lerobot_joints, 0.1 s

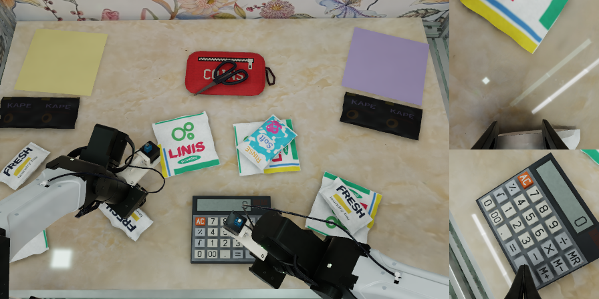R joints 59 74 32 -16 0 -1, 155 -48 59, 28 46 -84, 86 -51 0, 0. L joints -17 91 45 -31 6 23, 278 204 25, 20 -17 -97, -64 -76 0, 44. Camera -8 1 864, 42 1 -91, 0 -100 -1
{"right_j1.pos": 58.8, "right_j2.pos": 74.1, "right_j3.pos": 32.2, "right_j4.pos": -15.8, "right_j5.pos": 0.0, "right_j6.pos": -0.6, "right_grip.pos": 0, "left_j1.pos": -16.9, "left_j2.pos": 91.2, "left_j3.pos": 45.0, "left_j4.pos": -30.7, "left_j5.pos": 6.1, "left_j6.pos": 22.6, "left_grip.pos": 48}

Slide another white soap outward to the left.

{"right_j1.pos": 58.8, "right_j2.pos": 74.1, "right_j3.pos": 32.2, "right_j4.pos": -15.8, "right_j5.pos": 0.0, "right_j6.pos": -0.6, "right_grip.pos": 0, "left_j1.pos": -13.4, "left_j2.pos": 86.3, "left_j3.pos": 40.6, "left_j4.pos": -36.9, "left_j5.pos": 3.9, "left_j6.pos": 27.1, "left_grip.pos": 47}
